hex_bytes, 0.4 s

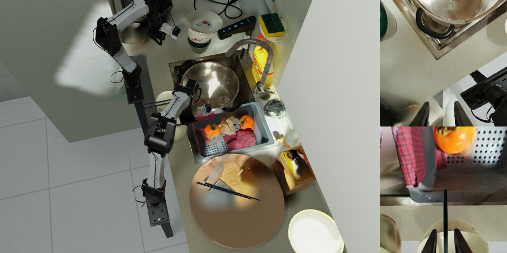R -38 1367 721, 0 100 2, 24 1 -97, 24. L -158 1244 1102, 15 99 -7, -37 -1 -93, 33. Camera 1440, -1 89 45, 100 1 0

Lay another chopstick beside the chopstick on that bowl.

7FE8016E988384D800BEA800800800800800800A4C
